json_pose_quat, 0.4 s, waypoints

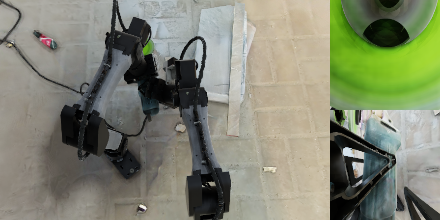R 199 261 184, -29 69 -67, 51 -48 -72, 79. L 223 313 181, 22 -7 -97, 85 -47 23, 60. Camera -17 -65 1064, 23 27 -94, 76 -65 0
{"right": {"position": [0.199, 0.261, 0.184], "rotation": [0.408, -0.860, -0.305, 0.022], "gripper": 0.079}, "left": {"position": [0.223, 0.313, 0.181], "rotation": [0.088, 0.854, 0.507, 0.078], "gripper": 0.060}}

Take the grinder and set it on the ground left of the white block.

{"right": {"position": [0.196, 0.264, 0.192], "rotation": [0.414, -0.856, -0.309, 0.011]}, "left": {"rotation": [0.083, 0.853, 0.509, 0.076], "gripper": 0.019}}
